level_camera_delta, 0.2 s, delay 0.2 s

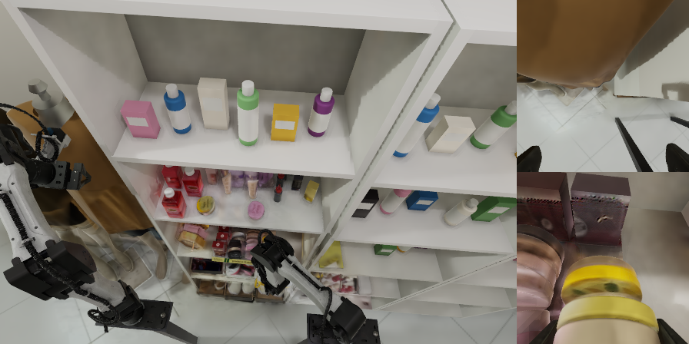R 83 1262 455, 9 49 87, 99 -9 -6, 70. L -493 653 426, 6 88 47, 100 -2 -9, 94. Camera 1315, 2 82 57, 100 -2 0

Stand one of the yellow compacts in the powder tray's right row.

R502505508508502501497 L500500500
